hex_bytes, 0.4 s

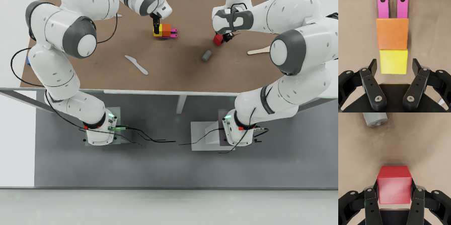R 308 989 674, 0 100 -2, -60 1 80, 51. L -60 961 722, -1 100 1, -1 1 -100, 70. Camera 1028, 1 97 22, 100 -1 0

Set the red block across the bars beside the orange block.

8DF8BF73B7F7804A09E136AD85D69A7F58307D8337
